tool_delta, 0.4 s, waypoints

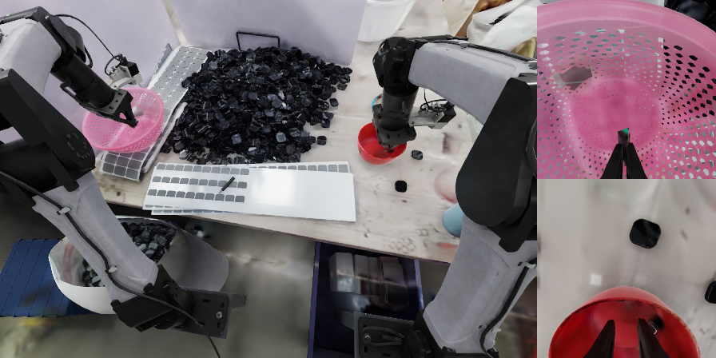R 256 504 338, 25 97 3, 4 2 -100, 23. L -401 452 408, 5 99 11, 94 -1 -35, 5. Camera 553, -7 90 44, 100 8 0

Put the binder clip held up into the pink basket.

R501496517500498500499 L499500534500499500495
